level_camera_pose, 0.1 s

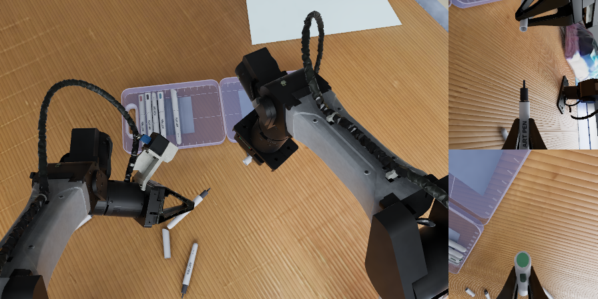R 54 715 294, -19 98 4, 68 16 -71, 12. L -67 700 194, 85 52 6, 49 -75 -45, 11. Camera 798, 0 92 39, 100 0 0
R514679324481598504568516429012 L483675299585552506549425455011

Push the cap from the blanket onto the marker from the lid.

R510677320479598500565514425000 L485675298586550505547423457000
